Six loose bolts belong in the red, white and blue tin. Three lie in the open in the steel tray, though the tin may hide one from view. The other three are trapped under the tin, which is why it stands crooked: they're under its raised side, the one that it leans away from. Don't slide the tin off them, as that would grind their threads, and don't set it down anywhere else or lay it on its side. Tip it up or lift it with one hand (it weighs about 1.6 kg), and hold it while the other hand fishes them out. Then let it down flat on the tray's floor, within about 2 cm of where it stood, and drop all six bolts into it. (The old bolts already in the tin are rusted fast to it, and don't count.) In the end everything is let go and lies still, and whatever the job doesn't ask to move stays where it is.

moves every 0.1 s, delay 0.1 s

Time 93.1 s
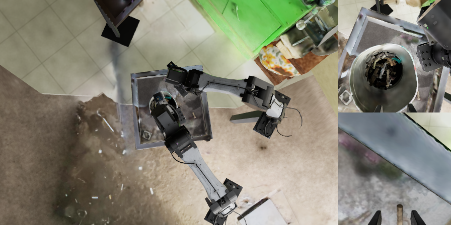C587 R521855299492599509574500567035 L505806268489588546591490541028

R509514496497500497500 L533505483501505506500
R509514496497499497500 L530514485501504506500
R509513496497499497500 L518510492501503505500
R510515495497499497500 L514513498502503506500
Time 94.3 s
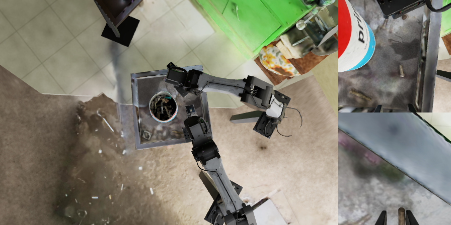C587 R521856299491599509574501567023 L530830258491589544597497526028

R517526495497500493477 L500527516504502506500
R518526495497500492493 L501539516502502505500
R519526495497500492495 L501537512500501504500
R519526495497500492495 L499531513500501503500
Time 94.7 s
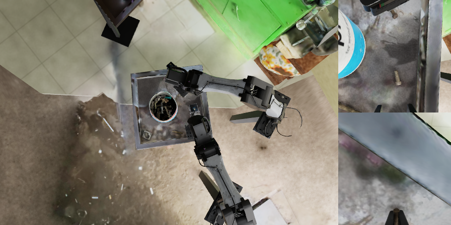C587 R520856299490599508574502567006 L532839260491588546597498523028

R519527495497499492495 L496524513501500503500
R519527495497500492495 L495516511502499503500
R519528495497500492495 L497513506
R517513495497499493495 L498508503
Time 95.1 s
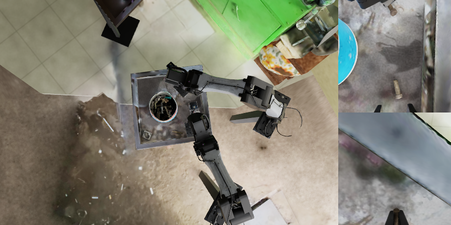C587 R520856299490599508574502567006 L532845263490588547598499522028

R516498496498499494495 L499505503
R514483497498499495495 L499506501
R512479497498499496495 L500507500
R504466501 L500506499
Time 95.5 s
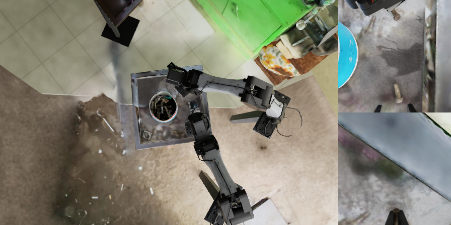C587 R522855298493600508574500567006 L531845264489587549598500522028

R497457504499498501495 L500507498
R494449506499497503495 L500506498
R498458504498496502495 L500506498
R495463505497493501495 L500506498
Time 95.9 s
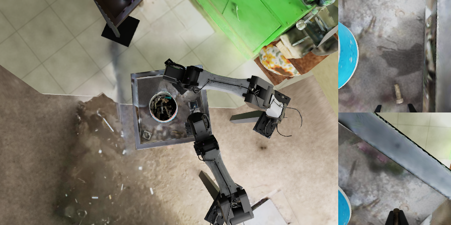C587 R518844301491599508574501567006 L531845264489587549598500522028

R490465507496491501495 L500506498
R485468508496490502495 L500506498
R487472503496489501495 L500506498
R493475496496487500495 L500504499
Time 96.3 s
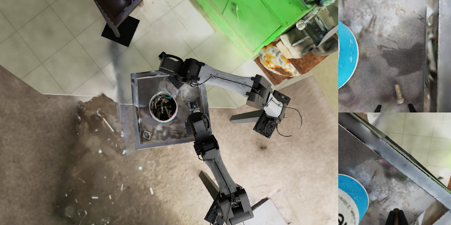C587 R512831305484598508570506571006 L531846264488587548598501522028

R492469492496486501495 L500502499
R497477492496489500495
R499476485497489500495
R502477478497489500495
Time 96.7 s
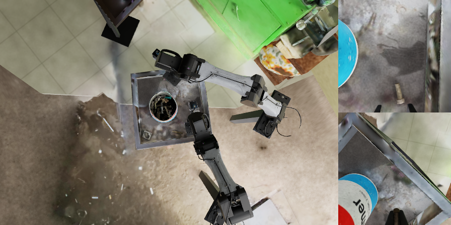C587 R507820306478597507564509577006 L531847264488587547597501522028

R500471474498488502495
R499474475498489502495
R497476470499488502495
R497479466499488503495
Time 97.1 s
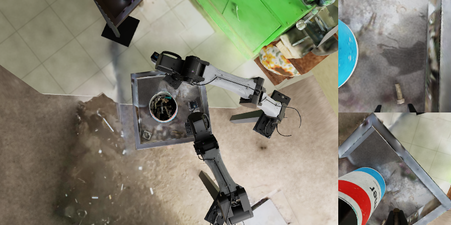C587 R505810301473596506557511581006 L531847264488587547597501522028

R496480462500487503495
R497484467499489502495
R494485465501489505495
R491495462501489506495
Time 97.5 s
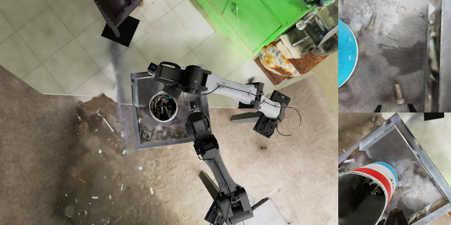C587 R503804291469595505548512587006 L531847264488587547597501523028

R490503457502488505495
R487502461502489509495
R485499472503491512495
R488500483503494511495
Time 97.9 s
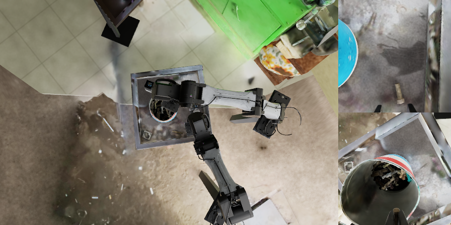C587 R502811277471596501538511592006 L531847264488587547597501523028

R487498490502496511495
R488496493502497510495
R491496494501497508495
R494494494501497507495
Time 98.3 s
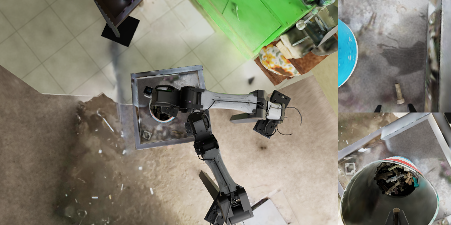C587 R500815275467595502536510593006 L531847264488587547597501523028

R496493495501497507495
R498494496501498506495
R498493496501498506495
R497493496500498506495
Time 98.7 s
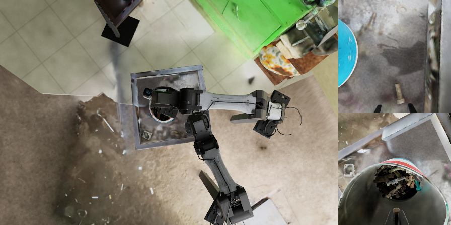C587 R499818274467594502535510593006 L531847264488587547597501523028

R498492496500498505495
R499490496500498505495
R499488496500498505495
R500488496500498505495
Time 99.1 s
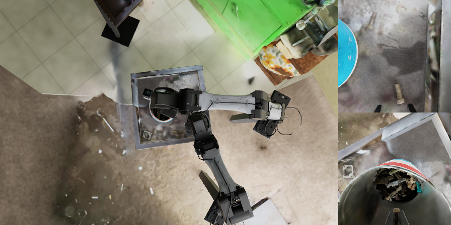C587 R498820274466594503535510593006 L531847264488587547597501523028

R500487496500498505495
R500488496500498504495
R500487496500498504495
R500487496500498505495
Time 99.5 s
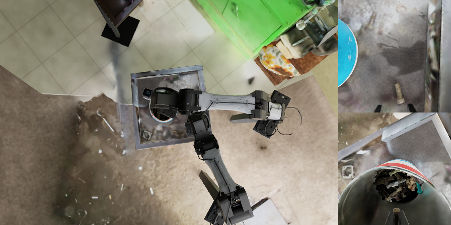C587 R498820274466594503535510593006 L531847264488587547597501523028

R500487496500498505495
R501487496500498504495
R501487496500498504495
R501486496500498504495
R501486496500498504495
R501486496500498504495
R501487496500498504495
R501486496500498504495
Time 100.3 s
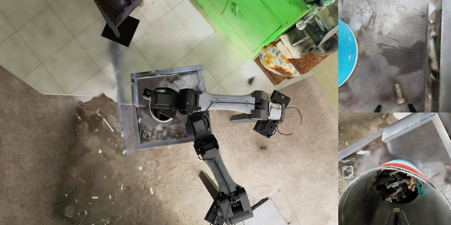C587 R498820274466594503535510593006 L531847264488587547597501523028

R501488497500498504495
R501490497500498503495
R501492498500498503495
R501492498500498503495
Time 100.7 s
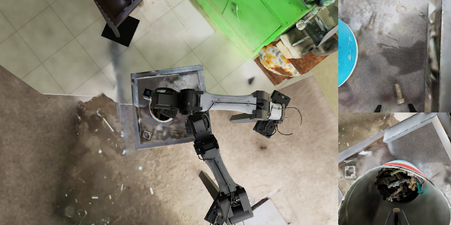C587 R498819274465593503535511593006 L531847264488587547597501523028

R501492498500498503495
R500492498500498503495
R500492498500498503495
R500493498500498503495
R500495498
R500496498
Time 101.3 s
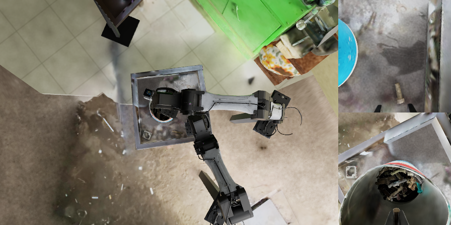C587 R498818274463593503534511593006 L531847264488587547597501523028

R499496498
R500496498
R500494498500499501521 L499505506501501500500
R500491498500499501521 L498511512502502501500
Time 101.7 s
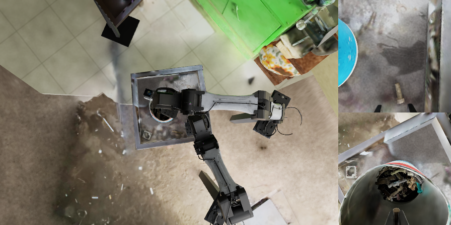C587 R498818274463593503534511593008 L531847263488588547597501523028

R500482498500499501516 L498515514503502501500
R500472499 L498515514504502501500
R504464502501497502500 L499510511504502501500
R510465505501495500500 L499509507503502501500
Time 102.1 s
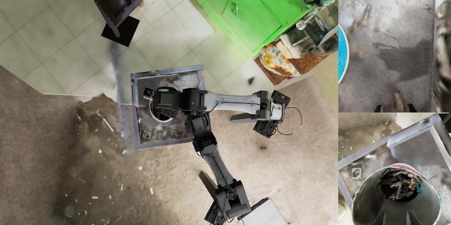C587 R497810274459591503533512593026 L531853265489588546597501522028

R513481505501495497500 L499505505503501501500
R522494512503490496500 L500505504
R531507522505487495500 L500506502502501501500
R531508523505487496500 L500505503
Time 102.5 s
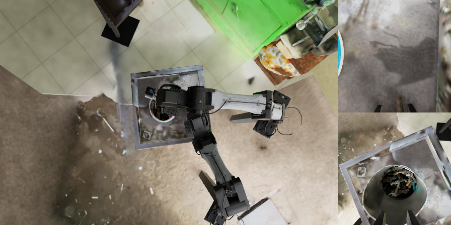C587 R501803276459591503528509596026 L531856265489588546597501522028

R528497524505484501500 L500506502501501500500
R524492523505481505500 L501508499
R524496521505480504500 L502510497499501500500
R526499524506479504500 L503513495498501499500
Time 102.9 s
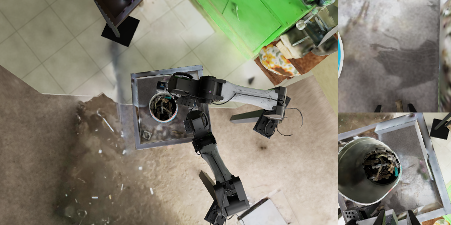C587 R513804285462592503517503599026 L531856266488587548597501522028

R525500524507478504500 L503515493496501499500
R525502522506478503500 L504517491495501498500
R525500523506478504500 L504520489494501498500
R526501523506477504500 L505522488494501498500
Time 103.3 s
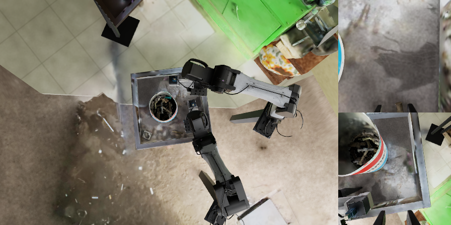C587 R523805294461592503500497600026 L530856266488587549597501522028

R524502519506479504500 L505524487493501497500
R519502515505481504500 L506524486493501497472
R515502511504482504500 L506525485492501497472
R508502506502486503500 L508524484492502496490
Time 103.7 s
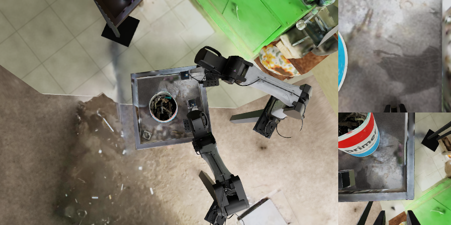C587 R532806302459591503485490598026 L529856267486586550597503523009

R503501501501490502500 L509525483491502495494
R498500496499493502500 L509525482491501495494
R498500495498496502500 L510526482491502495494
R498501496498497502500 L509511485492502496494
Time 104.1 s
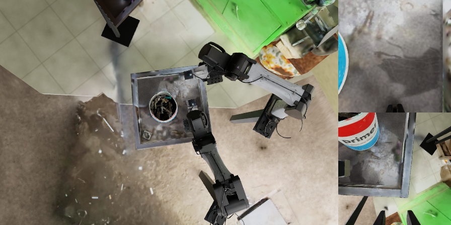C587 R534806304459591502478487597026 L529856268486585550597503523007

R498501496498497502500 L508496487493501496494
R498501496498498502500 L507481489494501497494
R499501495498498502500 L506477491496501497494
R499501495498498502500 L504464493
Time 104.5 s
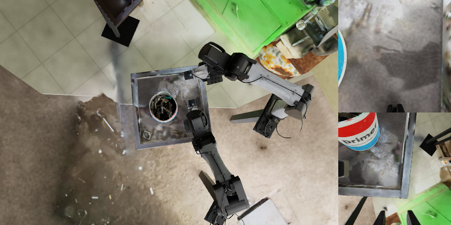C587 R534806304458591502477487596026 L530856265488588546597502522007

R499500496497498501500 L501449498
R499500496498498501500 L498438501505501501494
R498499496498498502500 L499447503505501501494
R498500496498498501500 L497450501504501500495
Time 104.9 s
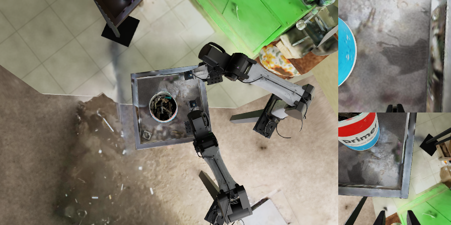C587 R534806304458591502477487596026 L531846264488589545597502522007

R499500497498498501500 L495453499
R499500496498498502500 L493448498
R499500497498498501500 L489441500503500500495
R499500496498498501500 L487439500
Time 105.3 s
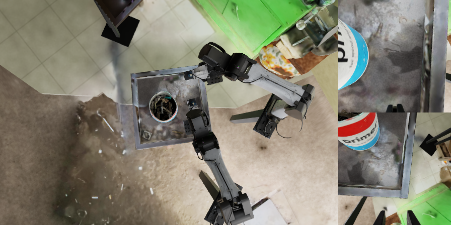C587 R534806304458591502477487596026 L529835264488589544597501523006

R499500496497498501500 L488445499
R499500496497498501500 L485450499501500500495
R499500496497498501500 L482455499500500499495
R498500495498498501500 L483463500
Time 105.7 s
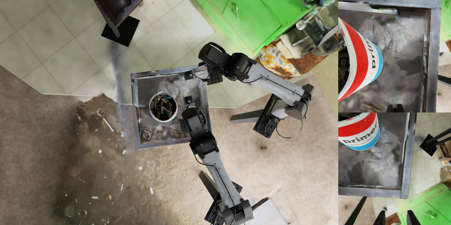C587 R534806304458591502477487596026 L524818266486587547597502524006

R498500496498498501500 L478472501499500498495
R499500496 L475478502
R499500497 L470477505499500498495
R499500497 L465483507
